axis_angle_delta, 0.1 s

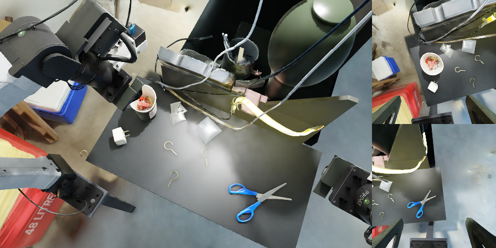R 271 -301 318, 46 1 -89, 0 -100 -1, 92. L 259 190 266, 39 -6 -92, -20 -98 -3, 92. Camera 65 -83 807, 31 18 -93, 50 -87 0

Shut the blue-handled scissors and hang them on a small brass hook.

left position: -0.2 -3.5 -1.6; rotation: 0.37 0.24 -0.90 1.7; gripper: 8.7
